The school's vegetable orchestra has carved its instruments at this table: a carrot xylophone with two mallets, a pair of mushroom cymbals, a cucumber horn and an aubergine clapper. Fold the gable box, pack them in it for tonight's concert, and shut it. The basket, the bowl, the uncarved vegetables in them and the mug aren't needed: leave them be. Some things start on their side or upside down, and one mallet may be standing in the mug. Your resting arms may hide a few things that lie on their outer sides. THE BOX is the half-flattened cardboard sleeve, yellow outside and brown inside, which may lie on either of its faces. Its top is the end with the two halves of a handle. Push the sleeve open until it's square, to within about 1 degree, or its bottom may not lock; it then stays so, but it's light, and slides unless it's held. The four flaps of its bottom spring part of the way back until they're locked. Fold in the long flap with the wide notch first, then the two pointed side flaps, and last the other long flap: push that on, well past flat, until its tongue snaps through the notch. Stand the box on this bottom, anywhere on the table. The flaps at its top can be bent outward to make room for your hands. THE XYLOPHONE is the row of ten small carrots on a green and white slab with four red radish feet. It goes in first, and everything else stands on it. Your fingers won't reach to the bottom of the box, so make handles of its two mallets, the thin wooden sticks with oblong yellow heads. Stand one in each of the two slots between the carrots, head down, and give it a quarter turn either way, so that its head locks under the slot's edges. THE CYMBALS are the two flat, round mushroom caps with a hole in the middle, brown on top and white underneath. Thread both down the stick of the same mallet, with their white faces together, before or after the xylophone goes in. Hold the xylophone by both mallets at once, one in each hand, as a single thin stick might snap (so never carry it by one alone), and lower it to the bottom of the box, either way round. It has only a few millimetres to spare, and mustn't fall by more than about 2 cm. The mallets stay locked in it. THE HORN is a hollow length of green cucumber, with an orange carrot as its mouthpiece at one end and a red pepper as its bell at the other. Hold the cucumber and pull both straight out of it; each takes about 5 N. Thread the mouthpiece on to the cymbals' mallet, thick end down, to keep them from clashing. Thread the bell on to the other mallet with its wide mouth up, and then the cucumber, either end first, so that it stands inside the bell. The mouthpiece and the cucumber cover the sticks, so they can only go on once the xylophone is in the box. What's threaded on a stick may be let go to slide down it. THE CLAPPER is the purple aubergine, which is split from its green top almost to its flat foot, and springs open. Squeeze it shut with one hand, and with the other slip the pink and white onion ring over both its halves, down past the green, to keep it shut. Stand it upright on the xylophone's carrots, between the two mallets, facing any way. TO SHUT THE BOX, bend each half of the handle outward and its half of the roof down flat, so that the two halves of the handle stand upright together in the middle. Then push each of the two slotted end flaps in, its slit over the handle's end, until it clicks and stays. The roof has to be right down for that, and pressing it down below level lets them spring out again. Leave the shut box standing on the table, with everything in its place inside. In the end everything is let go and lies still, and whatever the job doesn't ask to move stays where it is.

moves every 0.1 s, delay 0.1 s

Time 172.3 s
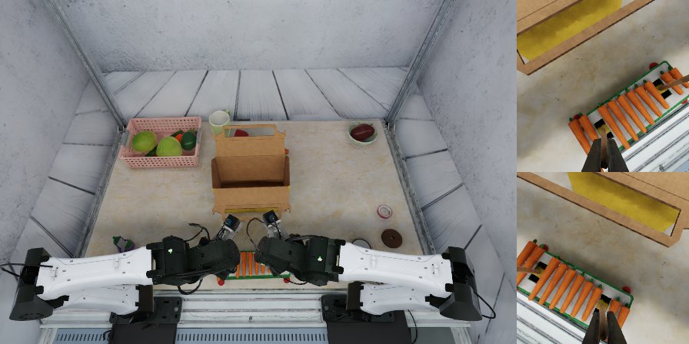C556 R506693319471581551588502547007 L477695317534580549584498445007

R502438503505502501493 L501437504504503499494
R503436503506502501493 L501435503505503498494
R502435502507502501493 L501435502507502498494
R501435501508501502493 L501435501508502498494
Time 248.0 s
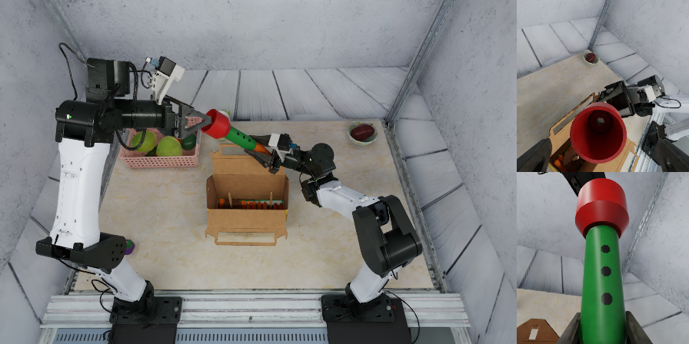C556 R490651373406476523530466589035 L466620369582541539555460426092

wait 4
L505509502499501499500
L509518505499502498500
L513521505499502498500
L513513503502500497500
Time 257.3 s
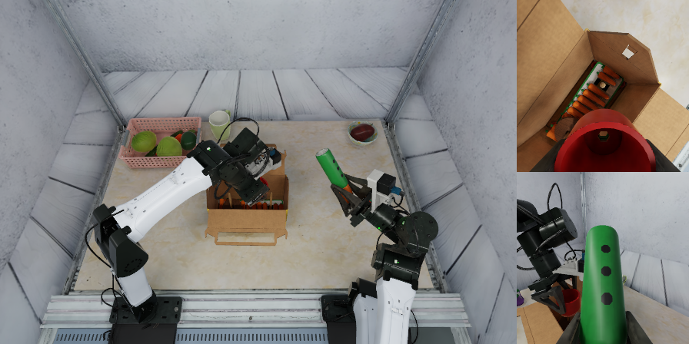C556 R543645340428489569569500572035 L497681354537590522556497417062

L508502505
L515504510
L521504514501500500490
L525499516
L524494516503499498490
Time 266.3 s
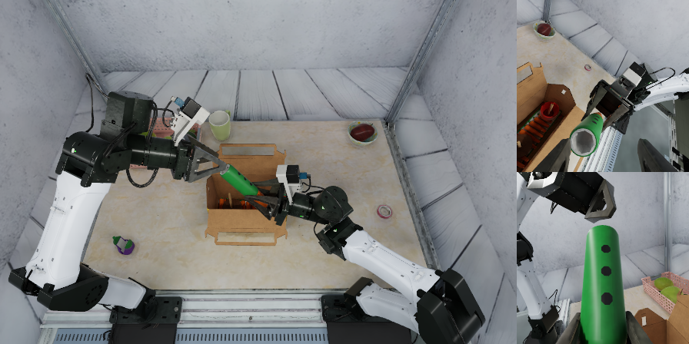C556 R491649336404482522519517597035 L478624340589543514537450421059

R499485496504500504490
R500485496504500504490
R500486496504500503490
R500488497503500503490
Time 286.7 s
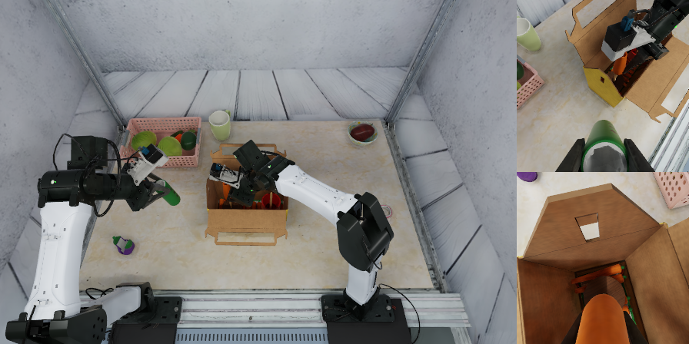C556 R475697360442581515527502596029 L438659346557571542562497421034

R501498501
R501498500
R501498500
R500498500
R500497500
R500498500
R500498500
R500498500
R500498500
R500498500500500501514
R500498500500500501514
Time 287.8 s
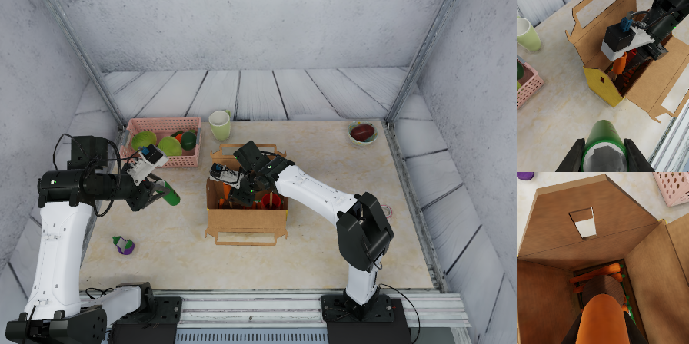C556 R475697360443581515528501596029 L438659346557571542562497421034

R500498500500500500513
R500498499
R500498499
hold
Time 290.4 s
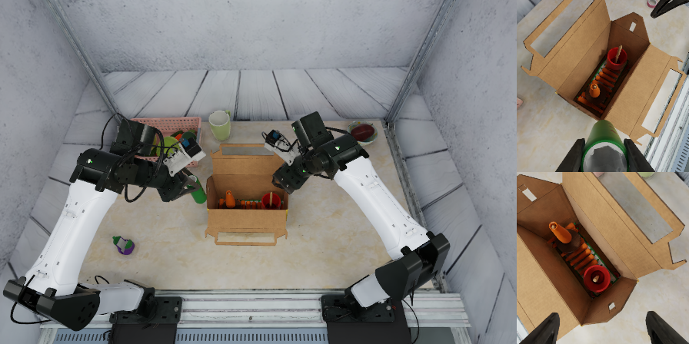C556 R513669360457584533563502578074 L457658348558576529551495414034

R537497499496512496500 L526499511500500503490
R544494500496514496500 L535499513501502503490
R534495500497511496500 L527499510
R532499499497510496500 L525502511502500502490
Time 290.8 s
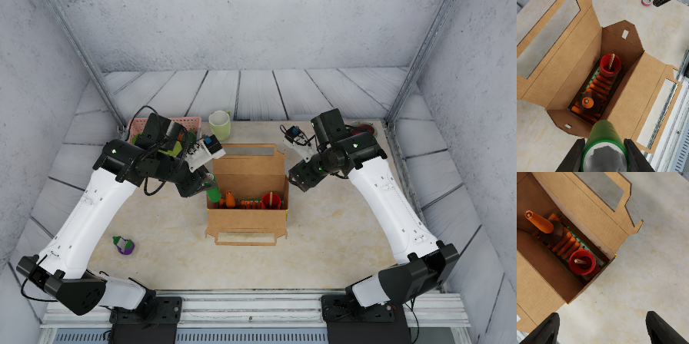C556 R526667361464586536574503567074 L469659350557578524546494412034

R534506499496511496500 L528503511503500502490
R541511499496513496500 L536506513503502503490
R544519499495515496500 L542509514502503503490
R542528498494514496500 L540511515503502503490
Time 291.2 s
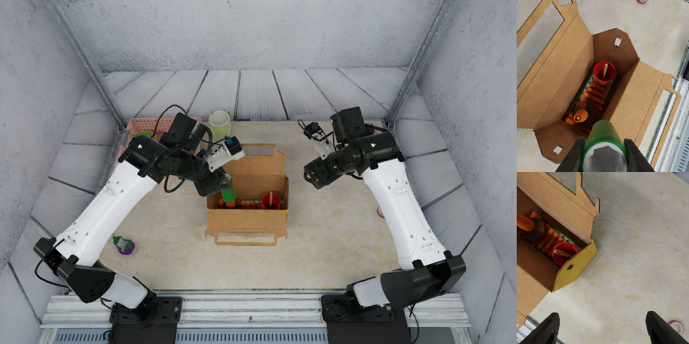C556 R537666361471587539582502557074 L479663351556580521543494410034

R540533500494513496500 L539510516503502502490
R527525502496509497500 L526504512504501501490
R526523505498508497500 L521501513504500500490
R528524506499508498500 L518500513504499500490
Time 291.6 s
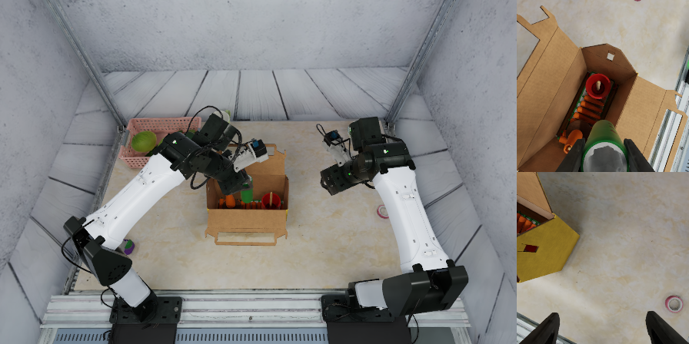C556 R549673359478590537589503545074 L491668354554582518538495408034

R535530505498511497500 L523501513504499500490
R527524505499508497500 L519501511503499500490
R526523505499507497500 L511503508
R529524506499508497500 L503501507503498500490
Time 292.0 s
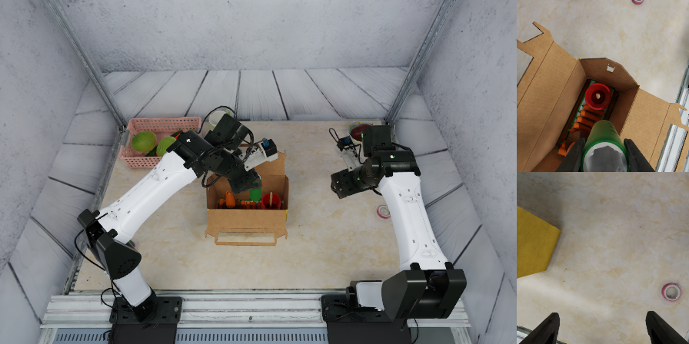C556 R558681359483591537594503535074 L497670356554583518538495407034

R537530504498510497500 L501501506503498499490
R528525504498507498500 L500502504503498500490
R527525504498506498500 L499503503
R529525505499507497500 L499499502
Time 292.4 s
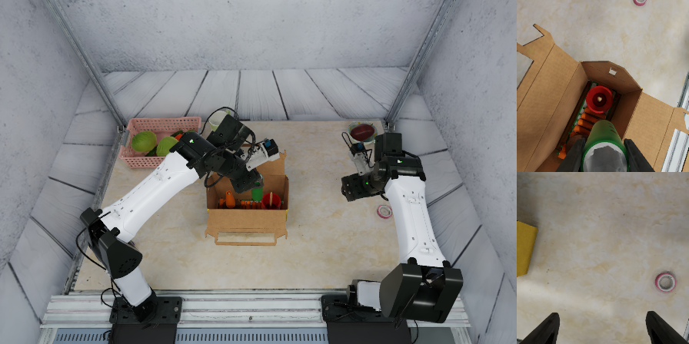C556 R567687359488592537597503524074 L498671357554582519538496408034

R536532503497510497500 L499497502
R527527503497507498500 L499497501
R528527504497507498500 L499498501
R530531505496507498500 L498498501
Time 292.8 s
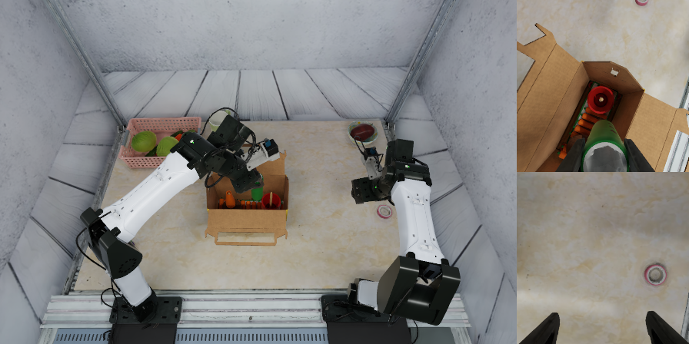C556 R576693360493592538599502513074 L498672357554582520539497408034

R537538503495510498500 L498497500
R528532502495507498500 L498496500
R528531502496507498500 L499496499
R531530503496507499500 L499496499
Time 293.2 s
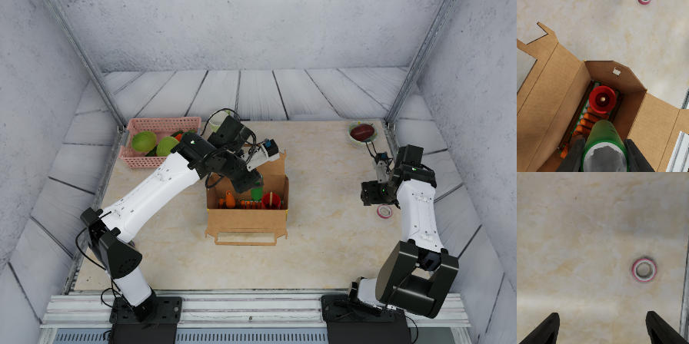C556 R585700360497593536600502503074 L497672358553582521540498408034

R536535501495509499500
R529532500495507499500
R523529500495506499500
R520525500496505499500
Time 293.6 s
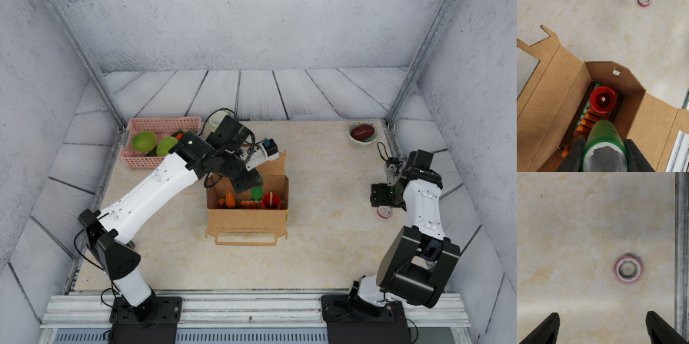C556 R595707361501594534600501493074 L497671357553582522540498408034

R520525499496505499500
R518525498495505500500
R515523497495504500500
R512521497496503500500
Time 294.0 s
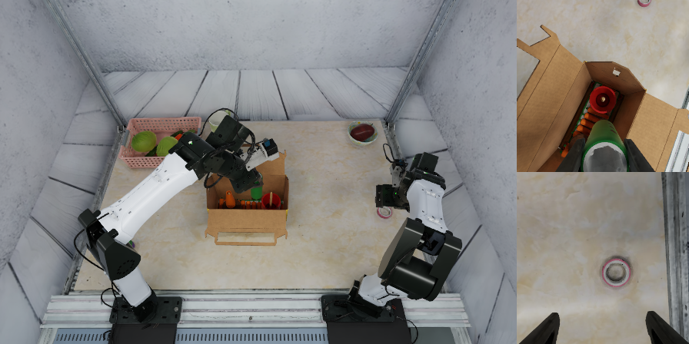C556 R600711361504594533599500487074 L497671357553582522540498408034

R511519497496503500500
R509519497496502501500
R509520496495502501500
R509520496495502501500
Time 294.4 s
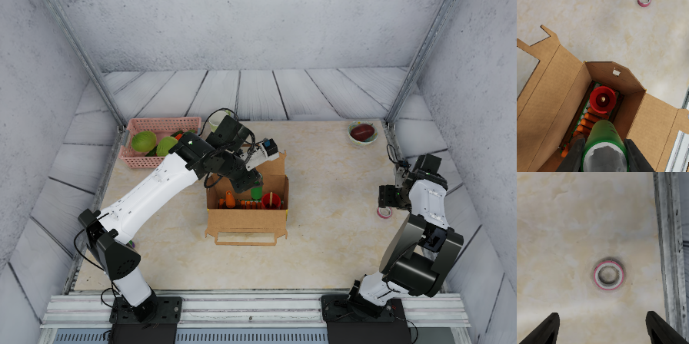C556 R603713361505594533599500485074 L497671357553582522540498408034

R507517496495502501500
R504515496496501501500
R503514497496501501500
R502513497496500500500
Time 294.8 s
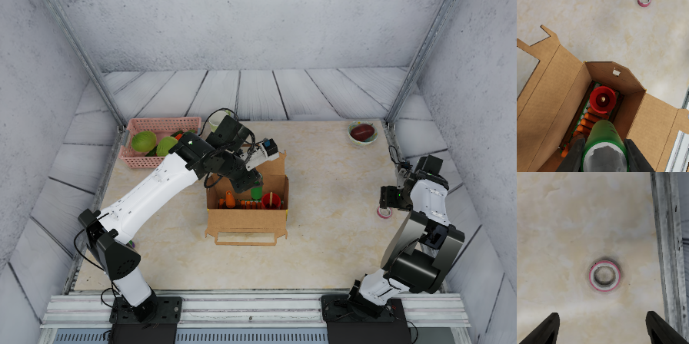C556 R604714361505595532599500483074 L497671357553582522540498408034

R502513496496500501500
R502513496496500501500
R501512496496500501500
R500508497
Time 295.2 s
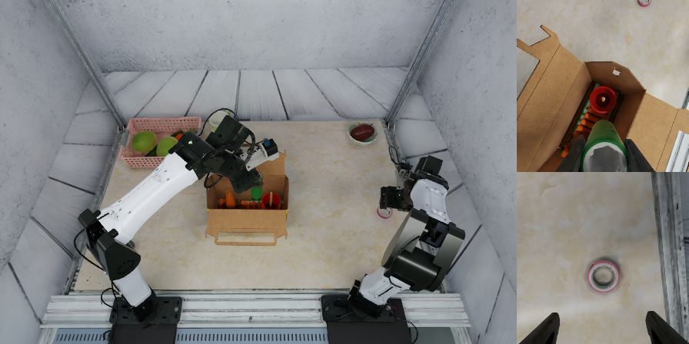C556 R605716361505595530598500483074 L497671357553582522540498408034

R500504498
R500502498
hold
hold
hold
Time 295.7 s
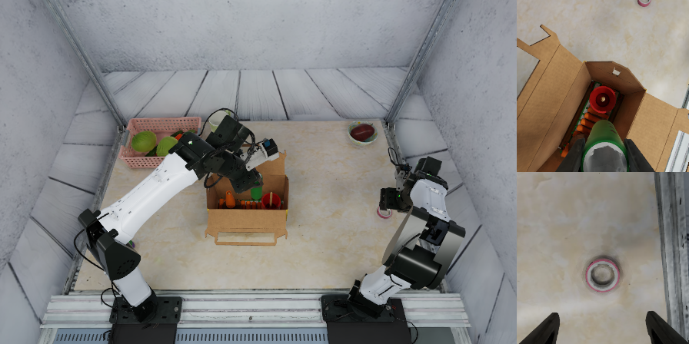C556 R605717361505596529598500483074 L497671357553582521540498408034

hold
R500515504500500500496 L512502505
R500529508 L523504509
R500528508 L523505510
R502528511 L526510512
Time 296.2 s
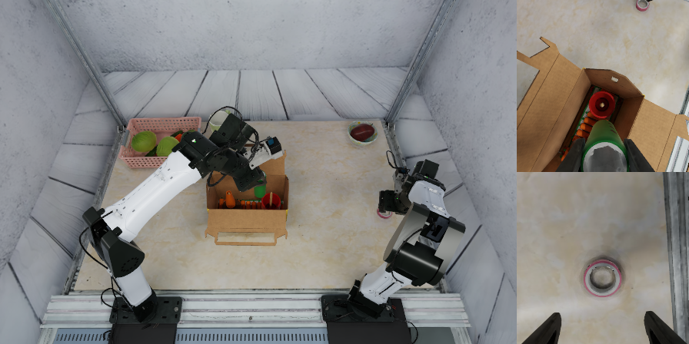C556 R605723360504596527598501483071 L501670358554581521539498408034

R504526517504501498500 L527511515
R503524516504501498500 L521510513
R501520512503501499500 L511514508
R500512511503500499500 L502515505
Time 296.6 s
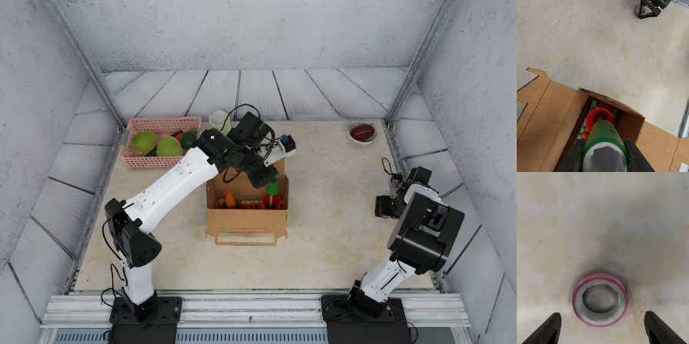C556 R606733362504597526598501482071 L509672361555581520538497407034

R500508510504500498500 L500516505
R499505508503500499500 L500518505
R497503505 L500518505
R496503503 L501519505
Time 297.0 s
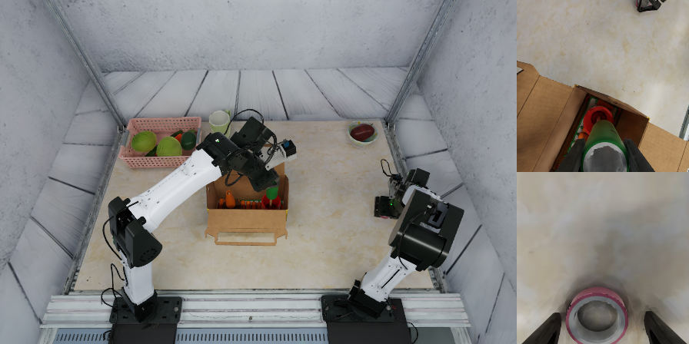C556 R607736364505596529598500483071 L509678361553583518538496408034

R496503502 L501519505503499498490
R496503501499501500460 L501516505504499498490
R496503501499501500460 L501512506505499497490
R497503500499501500460 L501507506505499496490
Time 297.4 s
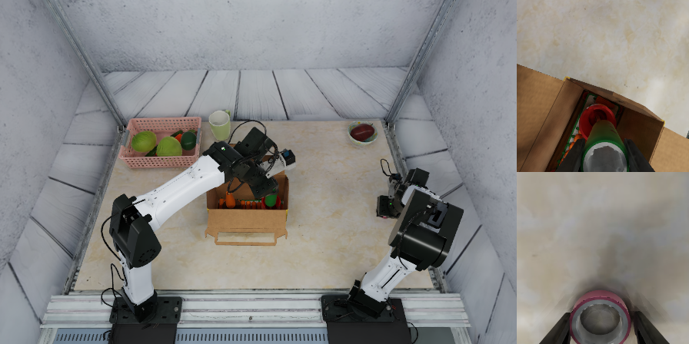C556 R607735364505595530599500483050 L508688360551585516538495408034

R497500499499501501460 L501500505505499496490
R497500498499501501460 L501498505505499497490
R497500499499500501460 L501498505505499497490
R497500498 L499501504504499498490
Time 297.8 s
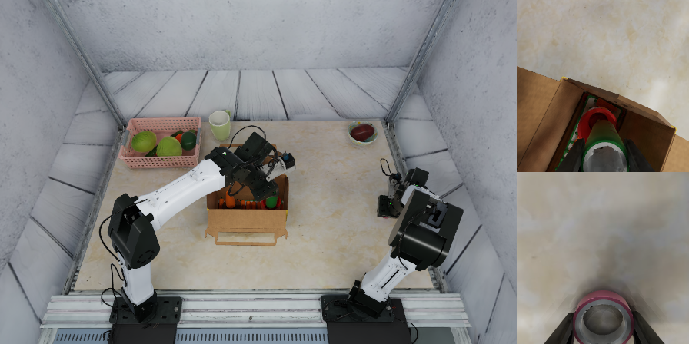C556 R607735365505595530598500482047 L509691361552584517538495408034

R497500499 L498503503503499498490
R497500498 L499503503503499498490
R497500498 L499503503504499498490
R497500498 L499499503504499498490
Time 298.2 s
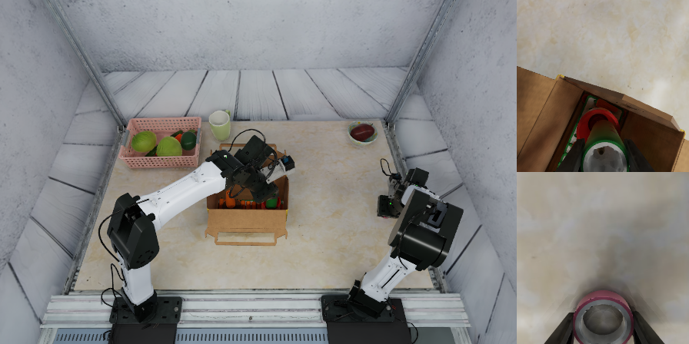C556 R607735365505595530598500482047 L509694361552584517538496408034

R497500498 L499496504504499498490
R498500498 L499493504504499498490
R498500498 L498493503503499498490
R498500498 L498494503503499498490
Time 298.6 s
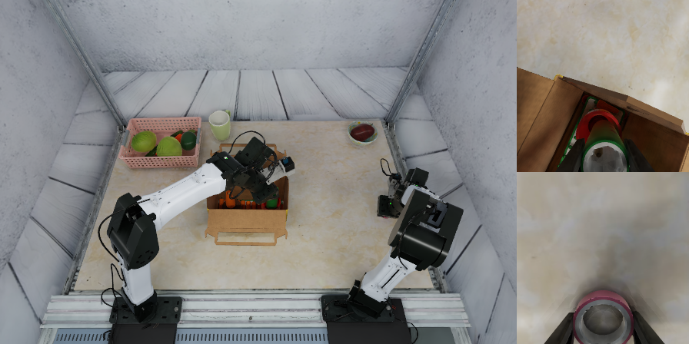C556 R607735365505595530598500482047 L509695361552583518538496408034

R498500498 L498494502503499499490
R498500499 L498494502503499499490
R498500499 L499497502
L499500502
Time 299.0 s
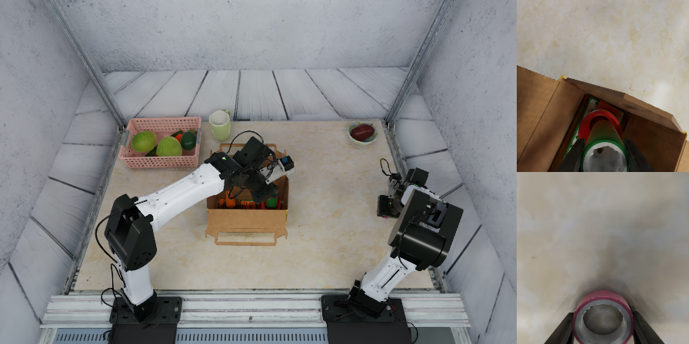C556 R607735365506595530598500482047 L509693361553582520539497408034

L499502501
L499502500
L500502500
hold
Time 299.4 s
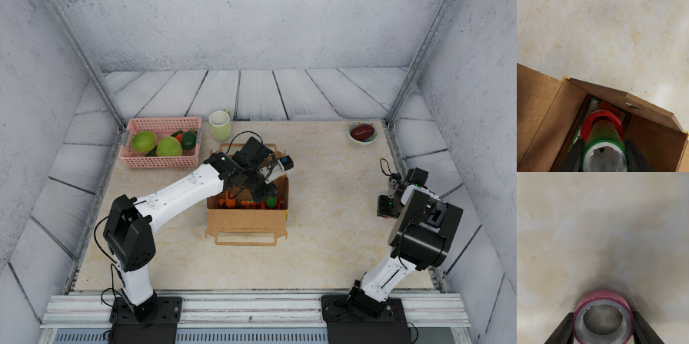C556 R607735365506595530598500482047 L509693362553582521539498408034

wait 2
R498485499 L500501500499500500514
R497470499 L500501500499500500514
R498457500501499500490 L500501500500500500513
R495447504507495498490
